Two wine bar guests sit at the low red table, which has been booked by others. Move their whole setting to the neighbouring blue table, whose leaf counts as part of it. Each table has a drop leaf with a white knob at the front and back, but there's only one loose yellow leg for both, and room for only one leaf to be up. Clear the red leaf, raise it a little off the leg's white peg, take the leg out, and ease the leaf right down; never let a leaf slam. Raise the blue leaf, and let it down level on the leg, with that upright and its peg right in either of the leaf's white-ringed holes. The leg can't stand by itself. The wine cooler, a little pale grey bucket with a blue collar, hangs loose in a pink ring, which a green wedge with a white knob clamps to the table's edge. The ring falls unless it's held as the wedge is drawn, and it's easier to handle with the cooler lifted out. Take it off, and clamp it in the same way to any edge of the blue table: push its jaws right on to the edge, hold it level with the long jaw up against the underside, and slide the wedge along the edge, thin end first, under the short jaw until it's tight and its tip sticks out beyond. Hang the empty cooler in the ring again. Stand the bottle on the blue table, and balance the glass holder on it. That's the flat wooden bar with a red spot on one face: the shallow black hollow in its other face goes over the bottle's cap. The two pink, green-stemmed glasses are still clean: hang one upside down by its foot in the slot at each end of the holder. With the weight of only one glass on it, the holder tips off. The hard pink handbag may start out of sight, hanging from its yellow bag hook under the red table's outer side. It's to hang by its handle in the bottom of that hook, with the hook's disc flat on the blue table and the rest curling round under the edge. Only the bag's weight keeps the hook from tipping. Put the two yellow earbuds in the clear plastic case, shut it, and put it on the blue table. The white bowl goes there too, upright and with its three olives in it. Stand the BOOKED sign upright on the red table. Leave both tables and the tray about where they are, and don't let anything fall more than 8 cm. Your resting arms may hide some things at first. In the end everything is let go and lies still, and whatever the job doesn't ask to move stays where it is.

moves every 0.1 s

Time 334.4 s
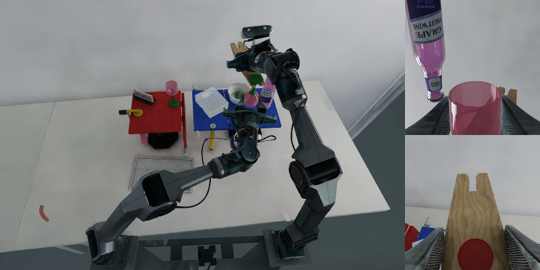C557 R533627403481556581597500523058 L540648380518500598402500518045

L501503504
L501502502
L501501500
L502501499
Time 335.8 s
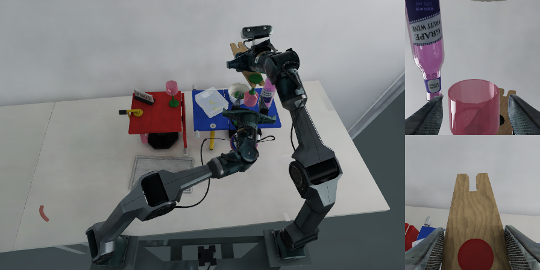C557 R533627402481556580597500523058 L540649379519501598402500519064

L493501474
L494499482
L494499491
L495500497
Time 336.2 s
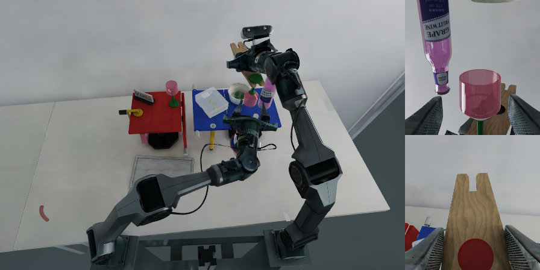C557 R533627402481556580597500523058 L540648373520500598402500520064

L495500498
L495500499
L495500499
L496500499
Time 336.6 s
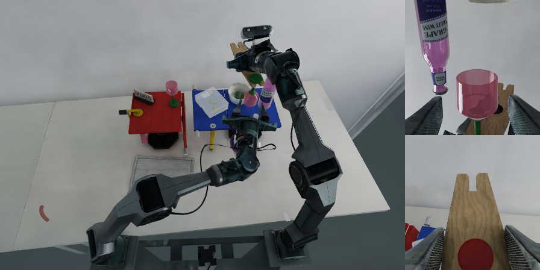C557 R533627402481556580597500523058 L539648373519500598402500519064

L497500499
hold
hold
hold
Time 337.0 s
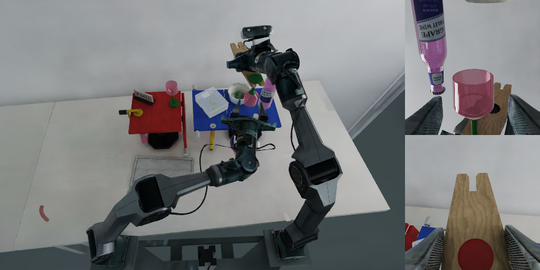C557 R533627402481556580597500523058 L538648373518500598402500518064

hold
L495502493496505503500
L490505487493510507500
L471509489488517510500
L456514493485521512500
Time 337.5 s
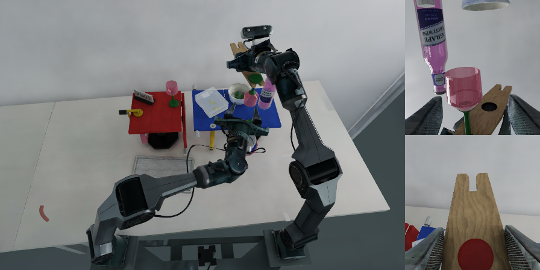C557 R533627402481556580597500523058 L532649369528509595404495529064

L439517512484519510500
L431516527486516508500
L428516532487514505500
L428516530488513503500
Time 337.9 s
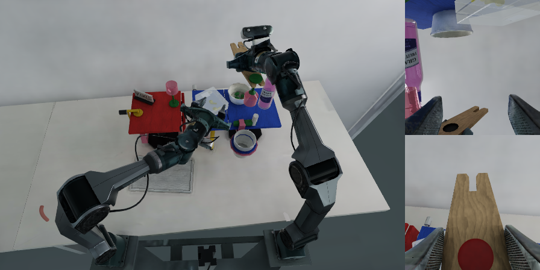C557 R533627402481556580597500523058 L507652377541526588410493544064

L428515523490512501500
L427514518491511500500
L429513517492510499500
L431512519494510500500
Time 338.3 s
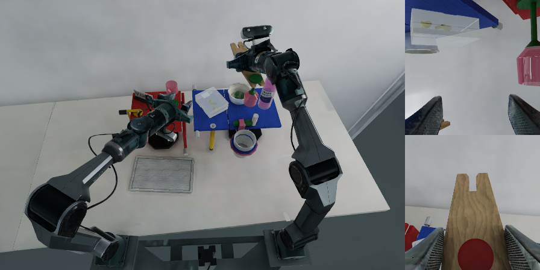C557 R533627402481556580597500523058 L480656385548534581414499551064

L447510524496513500500
L461508529498515500500
L480506528500514499500
L492505525501513499500
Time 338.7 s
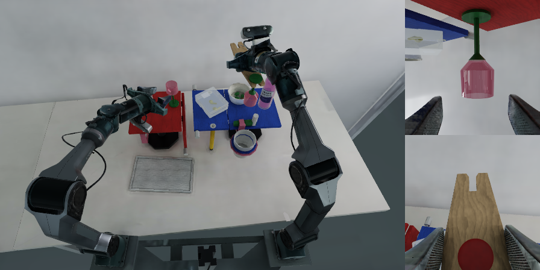C557 R533627402481556580597500523058 L465659394556536574420500560064

L500503515501509499500
L503500508501506499500
L504499502501504499500
L503498501501503499500
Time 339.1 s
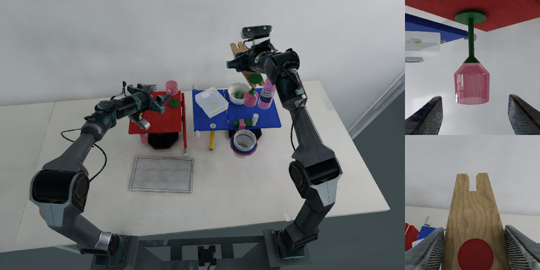C557 R533627402481556580597500523058 L464660396560536572423499564064

L503499502
L503499502
L503499501
L502498501
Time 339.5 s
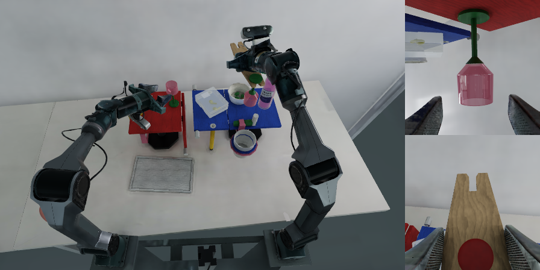C557 R533627402481556580597500523058 L465660396561536570425499566064

L501498501
hold
hold
hold
